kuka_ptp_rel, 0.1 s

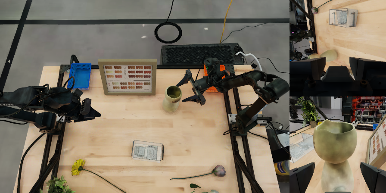R joints -57 95 26 36 -75 149, 146 -165 138, -35 92 -16, 94 35 -1, 75. L joints 1 47 51 -45 1 -89, -12 203 255, -4 -75 -66, 2 66 -75, 45. Camera -275 -10 1047, 40 2 -91, 1 -100 -1

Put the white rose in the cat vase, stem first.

R: PTP_REL {A1 -0.94, A2 -1.13, A3 1.41, A4 -7.78, A5 -0.60, A6 -6.30}
R: GRIP(75.3)
L: GRIP(45.5)
